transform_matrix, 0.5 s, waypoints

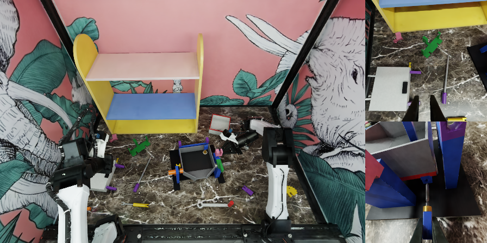R 369 -167 51, -25 84 -48, 95 14 -26, 10. L 240 332 227, 66 -8 -75, -11 -99 1, 14. Camera -112 36 878, 64 0 -77, -1 -100 0
right matrix: 0.154 0.955 -0.255 0.369 0.529 0.138 0.838 -0.167 0.835 -0.264 -0.483 0.051; gripper: 0.010
left matrix: 0.744 -0.110 0.659 0.240 -0.077 -0.994 -0.079 0.332 0.664 0.008 -0.748 0.227; gripper: 0.014

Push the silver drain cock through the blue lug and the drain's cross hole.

right matrix: 0.150 0.955 -0.254 0.370 0.529 0.140 0.837 -0.166 0.835 -0.260 -0.485 0.052; gripper: 0.000
left matrix: 0.762 -0.110 0.639 0.238 -0.083 -0.994 -0.072 0.334 0.643 0.002 -0.766 0.221; gripper: 0.013
